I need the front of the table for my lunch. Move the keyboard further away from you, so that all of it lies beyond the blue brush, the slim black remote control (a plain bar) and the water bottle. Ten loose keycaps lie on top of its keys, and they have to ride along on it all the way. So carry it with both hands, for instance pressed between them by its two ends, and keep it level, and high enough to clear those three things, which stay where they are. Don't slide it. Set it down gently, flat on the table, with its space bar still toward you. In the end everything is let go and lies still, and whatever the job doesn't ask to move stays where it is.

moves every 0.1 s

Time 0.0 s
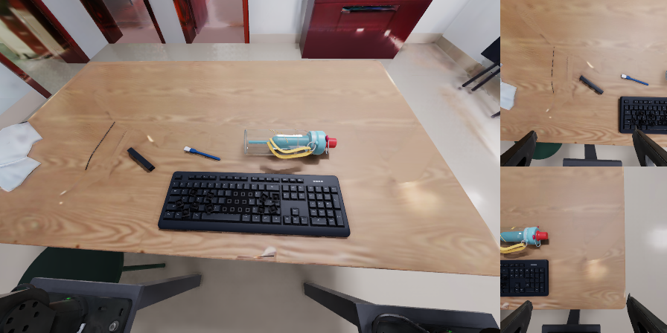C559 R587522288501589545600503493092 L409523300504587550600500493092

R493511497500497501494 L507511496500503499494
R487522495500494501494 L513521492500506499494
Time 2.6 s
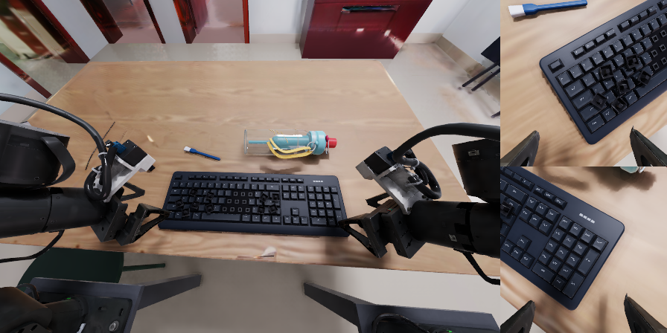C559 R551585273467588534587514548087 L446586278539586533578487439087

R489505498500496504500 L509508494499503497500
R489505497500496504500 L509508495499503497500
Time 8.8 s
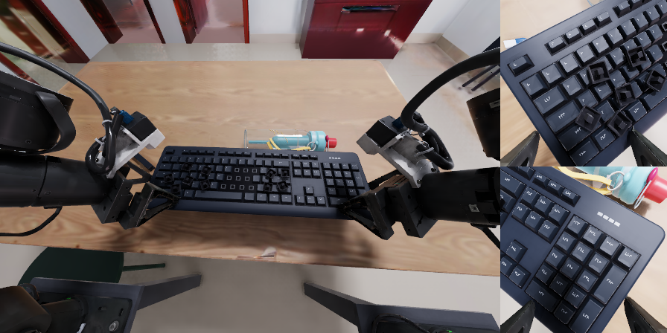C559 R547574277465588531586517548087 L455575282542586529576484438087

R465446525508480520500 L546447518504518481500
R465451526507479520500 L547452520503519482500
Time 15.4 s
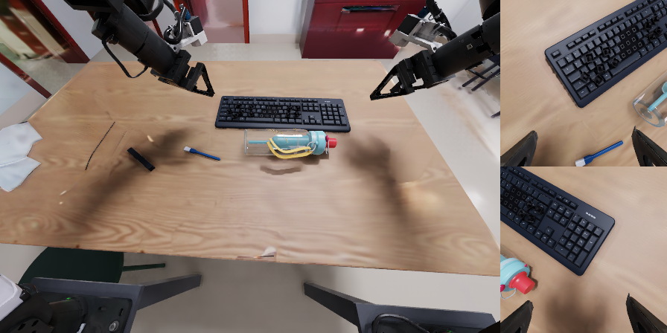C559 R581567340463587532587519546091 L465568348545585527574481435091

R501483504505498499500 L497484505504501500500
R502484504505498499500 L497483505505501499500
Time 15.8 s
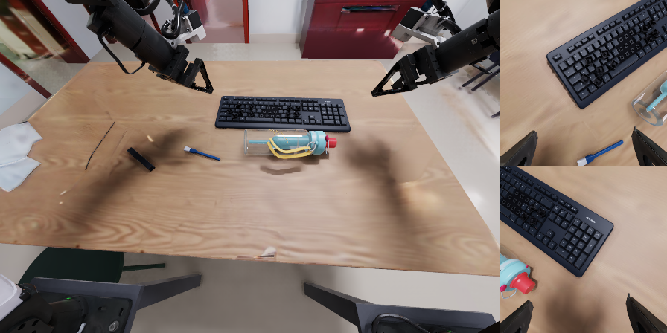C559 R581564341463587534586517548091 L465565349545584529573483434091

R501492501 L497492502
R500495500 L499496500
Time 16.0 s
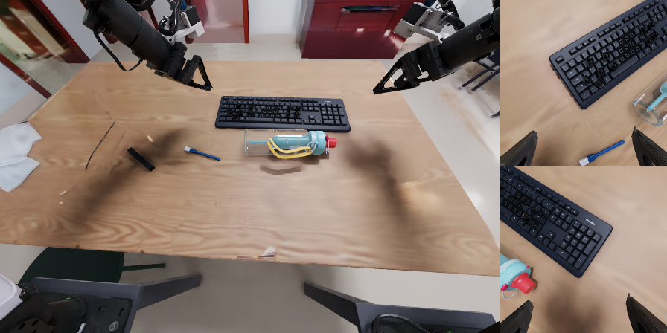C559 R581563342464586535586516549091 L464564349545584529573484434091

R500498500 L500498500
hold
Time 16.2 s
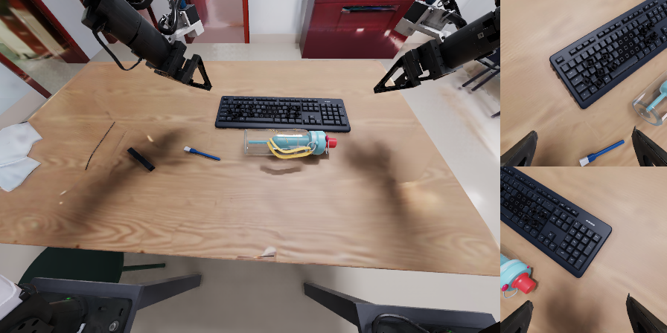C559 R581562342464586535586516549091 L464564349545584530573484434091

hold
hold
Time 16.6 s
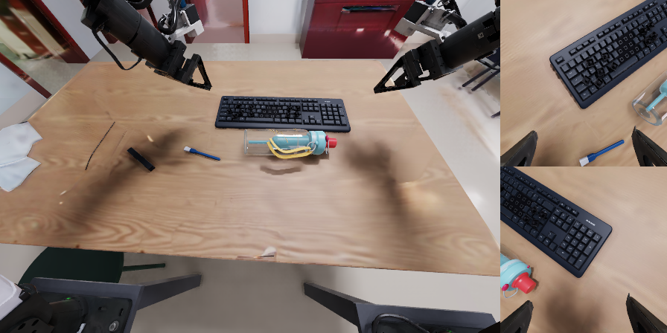C559 R581562342464586535586516549091 L464564349545584530573484434091

hold
hold
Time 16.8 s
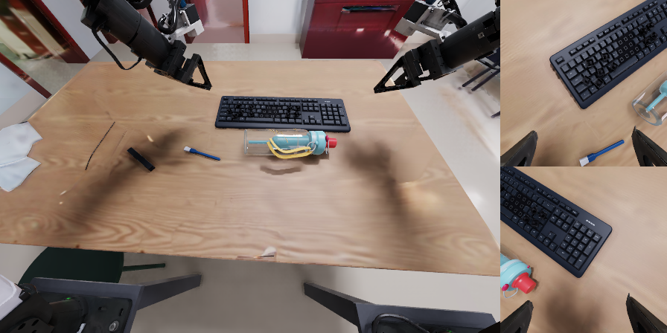C559 R581562342464586535586516549091 L464563349545584530573484434091

hold
hold
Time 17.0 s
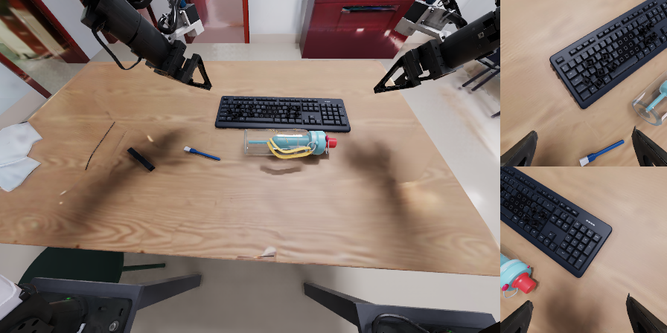C559 R581562342464586535586516549091 L464563349545584530573484434091

hold
hold
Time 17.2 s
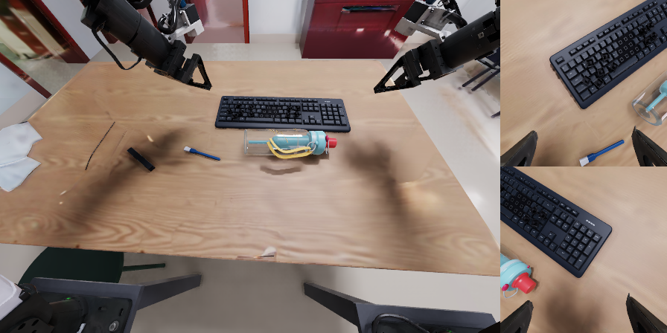C559 R581562342464586535586516549091 L464563349545584530573484434091

hold
hold
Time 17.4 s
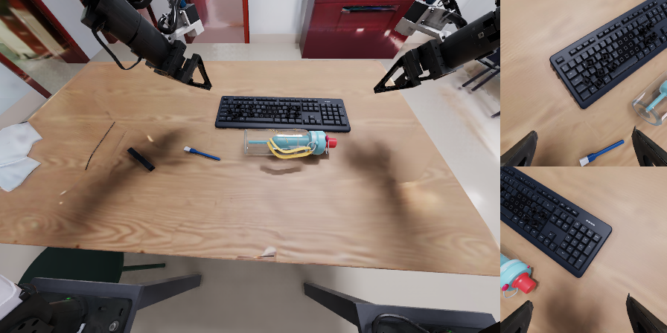C559 R581562342464586535586516549091 L464563349545584530573484434091

done
